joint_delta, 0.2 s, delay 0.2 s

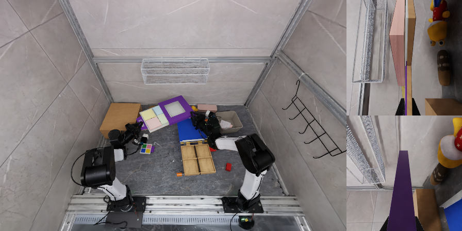R joints 25 108 52 55 -8 88, 473 -58 201, 83 55 -3, -2 -3 -100, 23. L joints 12 94 28 64 48 91, 403 260 192, 81 -59 -1, -2 0 -100, 4. Camera -122 54 892, 65 1 -76, 1 -100 0

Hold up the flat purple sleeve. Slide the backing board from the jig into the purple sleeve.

R526498501500472500477 L477498502501519496496
